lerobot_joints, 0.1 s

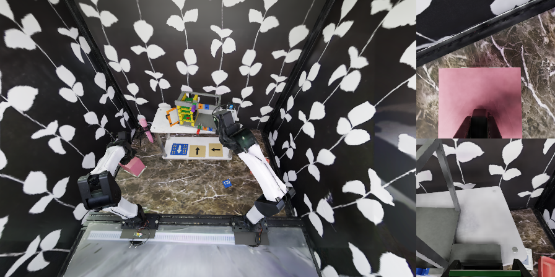R joints 39 92 120 -63 43 25, 368 -155 436, 89 -14 -43, -16 -99 0, 49. L joints 14 90 71 -51 -21 -48, 323 452 140, 21 42 -88, 91 -41 3, 14. Camera -125 -57 908, 64 0 -77, 2 -100 2
{"right_j1.pos": 39.3, "right_j2.pos": 91.7, "right_j3.pos": 119.8, "right_j4.pos": -62.5, "right_j5.pos": 42.7, "right_j6.pos": 24.6, "right_grip.pos": 54, "left_j1.pos": 13.9, "left_j2.pos": 90.5, "left_j3.pos": 71.2, "left_j4.pos": -51.0, "left_j5.pos": -21.4, "left_j6.pos": -47.9, "left_grip.pos": 15}

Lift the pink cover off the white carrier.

{"right_j1.pos": 39.3, "right_j2.pos": 91.7, "right_j3.pos": 119.8, "right_j4.pos": -62.5, "right_j5.pos": 42.7, "right_j6.pos": 24.6, "right_grip.pos": 7, "left_j1.pos": 13.8, "left_j2.pos": 89.6, "left_j3.pos": 71.1, "left_j4.pos": -52.8, "left_j5.pos": -22.2, "left_j6.pos": -47.7, "left_grip.pos": 0}
